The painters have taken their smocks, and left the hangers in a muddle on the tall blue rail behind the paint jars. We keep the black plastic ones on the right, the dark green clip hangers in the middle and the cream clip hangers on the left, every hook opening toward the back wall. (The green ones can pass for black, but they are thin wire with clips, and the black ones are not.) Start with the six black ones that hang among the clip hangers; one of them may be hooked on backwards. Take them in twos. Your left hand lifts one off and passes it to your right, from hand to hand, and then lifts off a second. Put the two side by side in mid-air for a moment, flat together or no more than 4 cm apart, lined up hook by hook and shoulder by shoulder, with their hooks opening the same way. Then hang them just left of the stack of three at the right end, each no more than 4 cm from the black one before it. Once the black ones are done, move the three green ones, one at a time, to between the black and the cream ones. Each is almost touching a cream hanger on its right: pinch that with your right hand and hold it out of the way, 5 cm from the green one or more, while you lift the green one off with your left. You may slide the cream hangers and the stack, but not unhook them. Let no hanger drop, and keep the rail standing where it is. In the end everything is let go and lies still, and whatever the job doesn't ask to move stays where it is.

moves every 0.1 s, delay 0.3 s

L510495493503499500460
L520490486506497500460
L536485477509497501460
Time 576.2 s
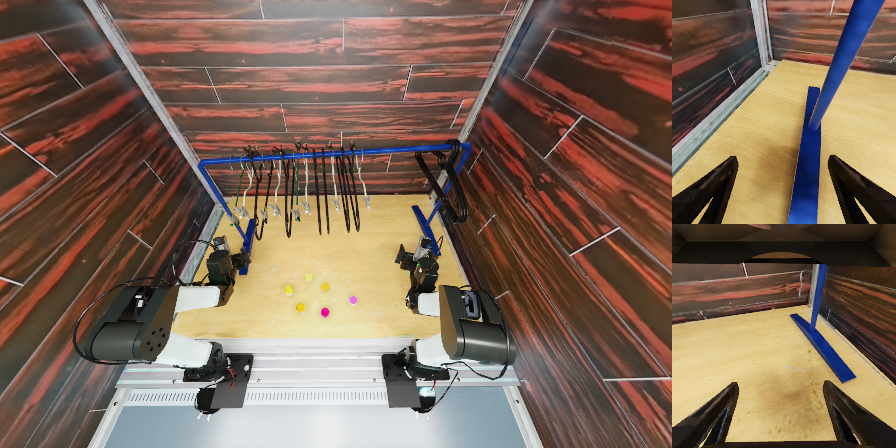C552 R576675359517526595598506481091 L393682359467542585593500536092

L546478474513497501474
L550474473514497501483
L550475472514497501500
L551475473514497501500
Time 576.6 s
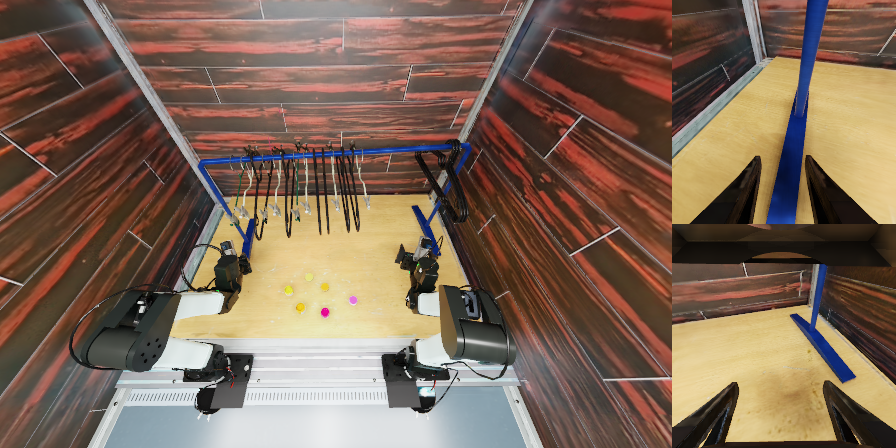C552 R576675359517526595598506481091 L403683354469541586594502533038

L553478472513497501500
L554479472513498501500
L555479473513498500500
L557477475513499500500
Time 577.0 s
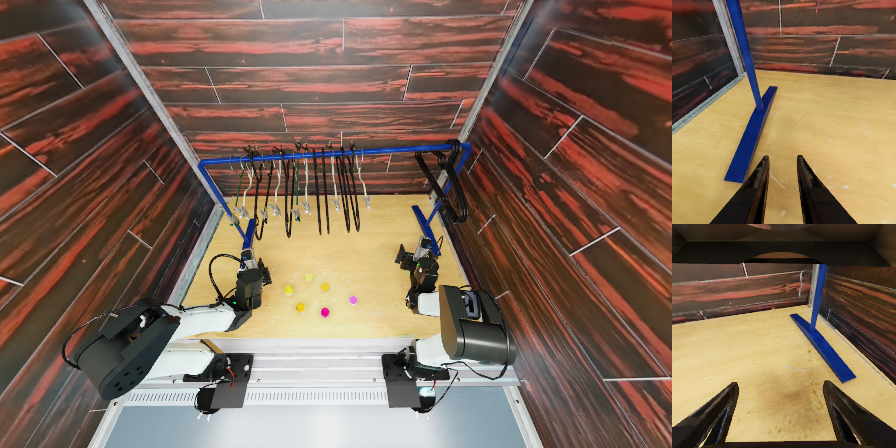C552 R576675359517526595598506481091 L429676344478529593597501522028

L560476475513500500500
L561474476512501501500
L563474476511502502500
L562468481509503504500
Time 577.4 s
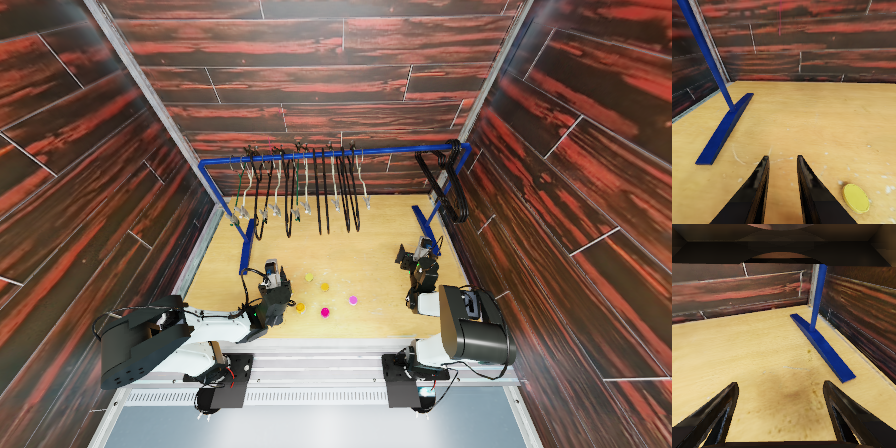C552 R576675359517526595598506481091 L451672335487519597599503513028

L562464485507504506500
L560456492506504506500
L559452497504505507500
L556450502503505508500
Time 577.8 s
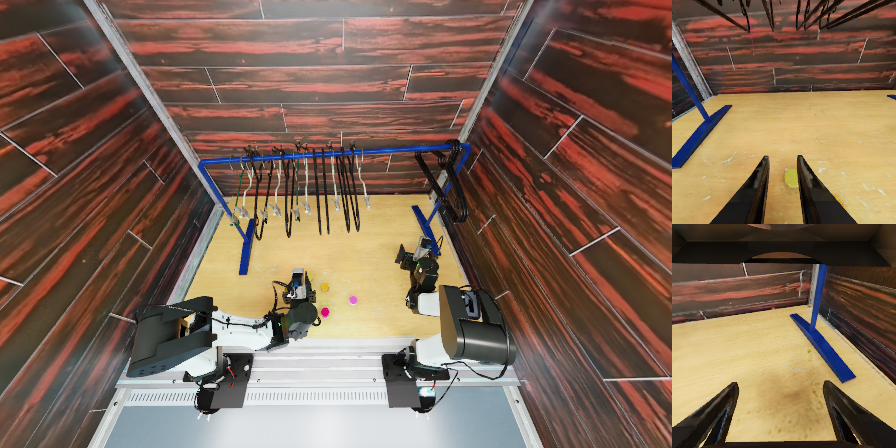C552 R576675359517526595598506481091 L475664328496510599600504504028

L554449505503504509500
L552450505503504509500
L551453505502505509500
L542461504502504506500
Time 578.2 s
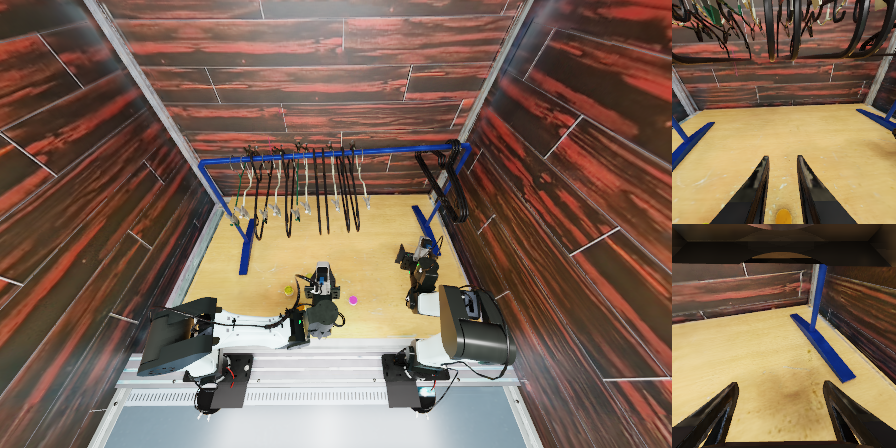C552 R576675359517526595598506481091 L492649328501505600600502499028

L533467504502503504500
L519483502501502502500
L510493500500501500500
L505499499
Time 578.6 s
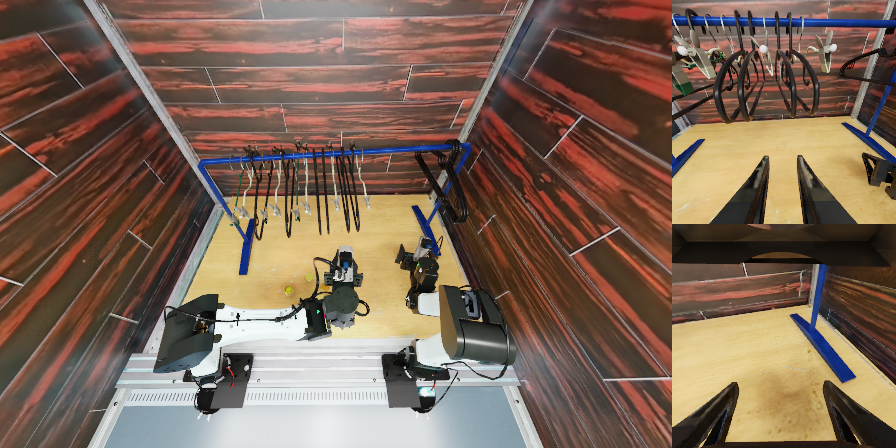C552 R576675359517526595598506481091 L507631331503501600600502497028

L505499499
L505499499
L505498499
L505498498
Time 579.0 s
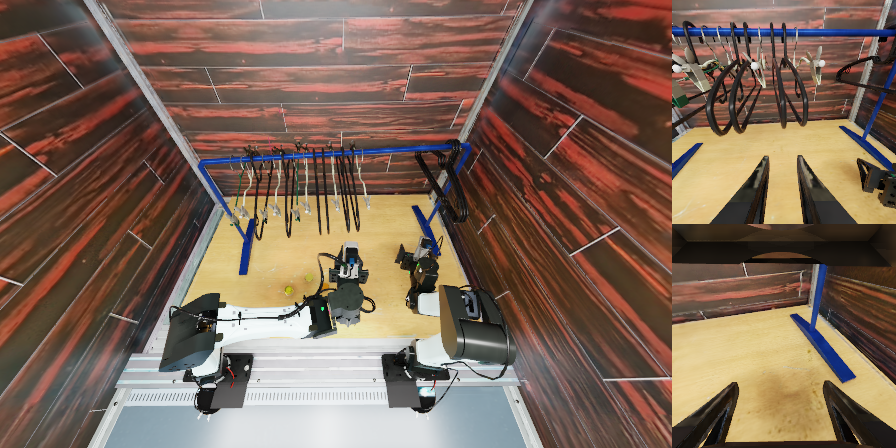C552 R576675359517526595598506481091 L508629331503500600600503497028

L505498499
L504499499
L503500499
L502501499
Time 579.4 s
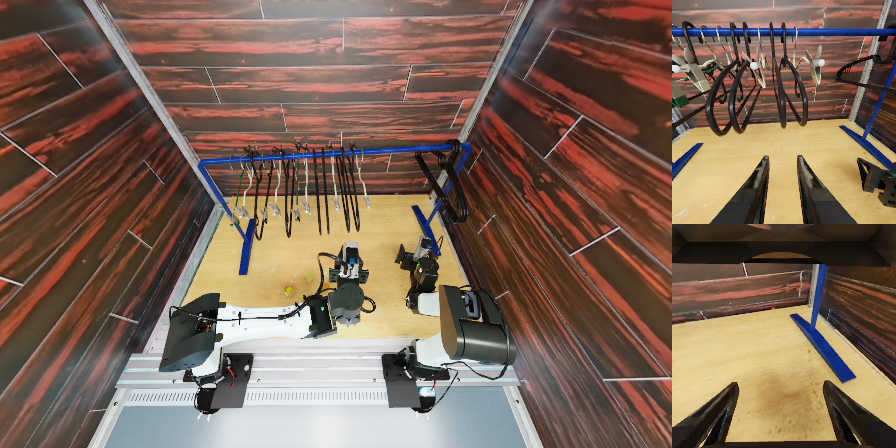C552 R576675359517526595598506481091 L508629331503500600600503497028

L502501499
hold
hold
hold
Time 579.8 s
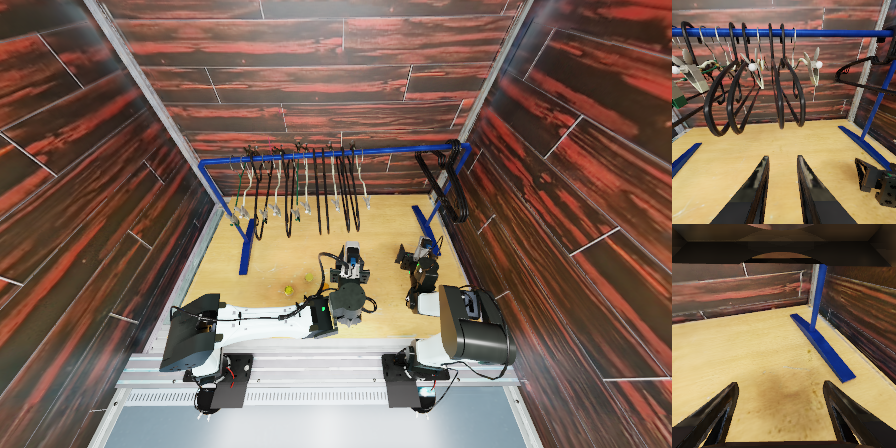C552 R576675359517526595598506481091 L509629331503501600600502497028

hold
L503499508500493503500
L506498516500486505500
L515496525500485504500
L518496530499486504500
L510497540499492502500
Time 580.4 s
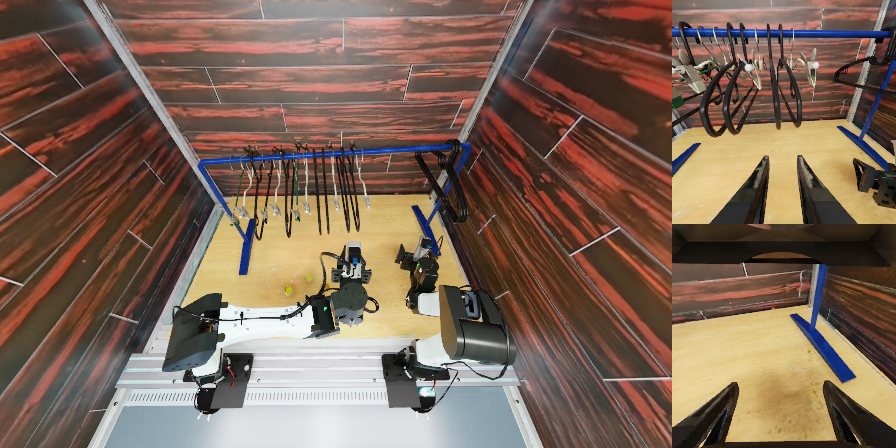C552 R576675359517526595598506481091 L512628332501500600600501499028

L501498546499497501500
L492501544500498501500
L491501540
L495501522500499501500
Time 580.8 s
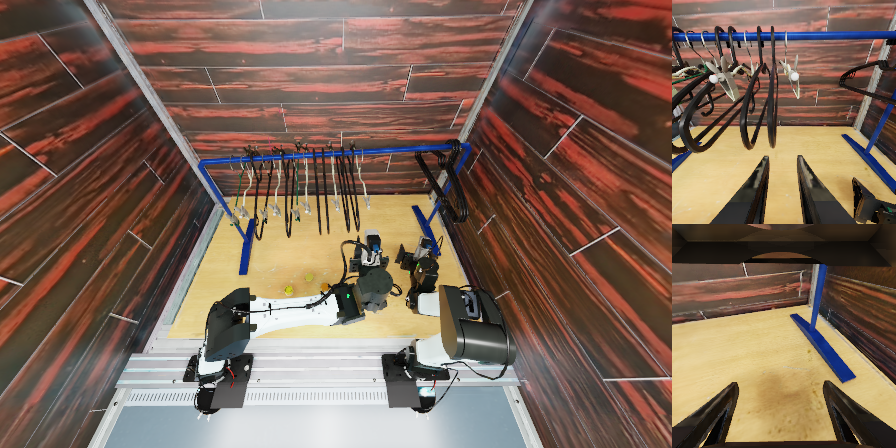C552 R576675359517526595598506481091 L519626342492500600600501508028

L497500507
L498499500500499500472
L498499500500499500472
L497496500500499500489
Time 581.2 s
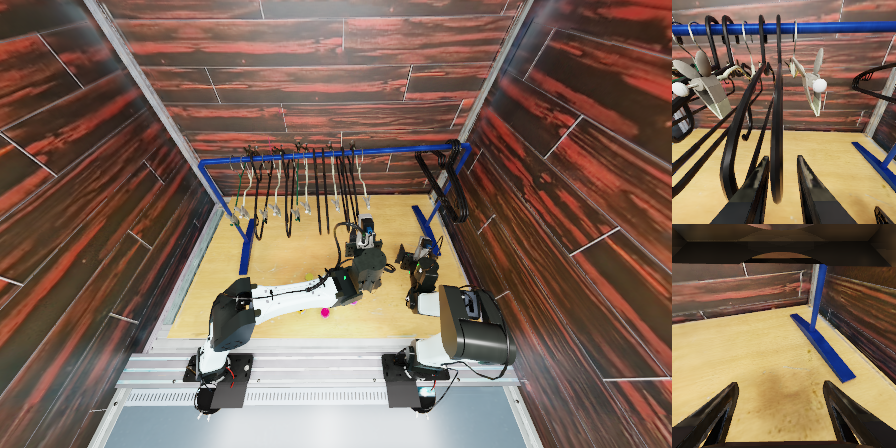C552 R576675359517526595598506481091 L516626351490500600600501510028

L497494501
L497484499499500502500
L496476498499501503500
L494470493
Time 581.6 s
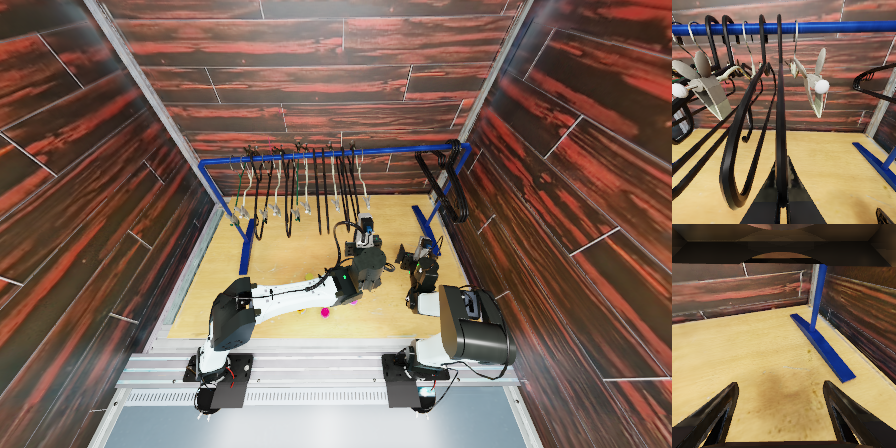C552 R576675359517526595598506481091 L516626351490500600600501510003

L491467488500500502498
L488466475501499498498
L484464465503498493498
L484470458503498491498
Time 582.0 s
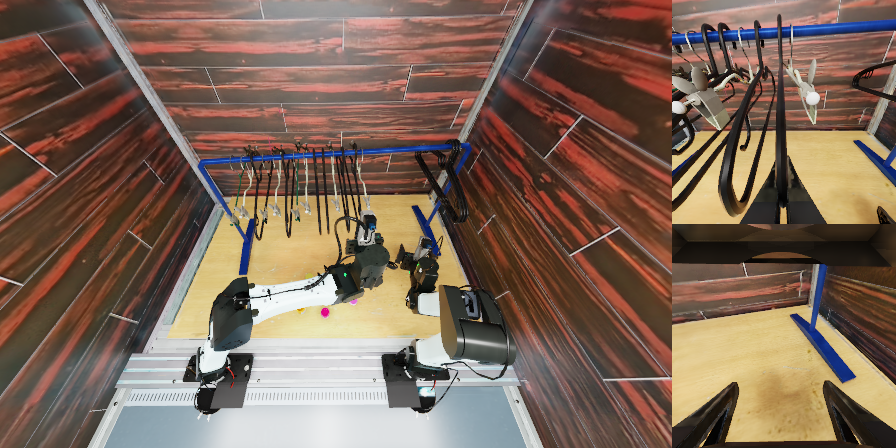C552 R576675359517526595598506481091 L517624350491502600599507509003

L484481454503498492497
L490507463502498492497
R500499500 L496531472502499493497
R499500500 L500558477500499496497
